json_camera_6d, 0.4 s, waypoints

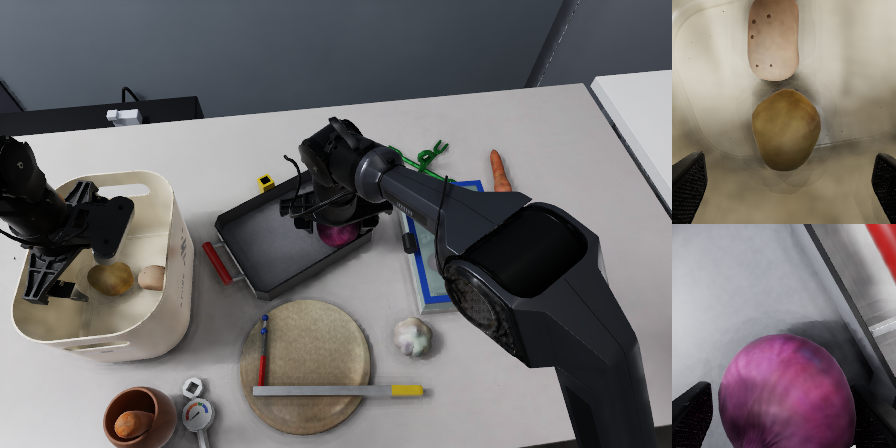R 0 0 708, -1 38 93, 100 -1 2, 74. L -339 52 609, -1 48 88, -12 87 -47, 93. Camera 639, 0 -53 -85
{"right": {"position": [0.000, 0.000, 0.708], "rotation": [-0.018, -0.925, 0.379, 1.000, -0.013, 0.016], "gripper": 0.074}, "left": {"position": [-0.339, 0.052, 0.609], "rotation": [0.993, 0.110, -0.051, -0.121, 0.873, -0.473], "gripper": 0.093}}

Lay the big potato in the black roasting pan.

{"right": {"position": [0.001, -0.016, 0.679], "rotation": [-0.018, -0.924, 0.383, 1.000, -0.014, 0.016], "gripper": 0.074}, "left": {"position": [-0.341, 0.069, 0.640], "rotation": [0.990, 0.059, 0.126, -0.005, 0.921, -0.389], "gripper": 0.077}}
